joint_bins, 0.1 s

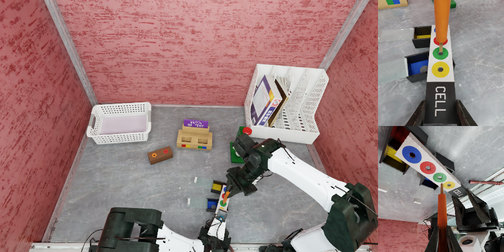R joints 33 87 68 -69 -31 93, 177 -89 141, -24 43 -87, -87 -50 -1, 12. L joints -96 106 52 -16 -52 -66, 98 -54 46, 77 -29 -57, -35 -94 1, 38. Camera -128 71 884, 64 -2 -77, 0 -100 2

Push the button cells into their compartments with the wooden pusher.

128 128 126 130 128 128 0 128 128 128 128 128 128 0
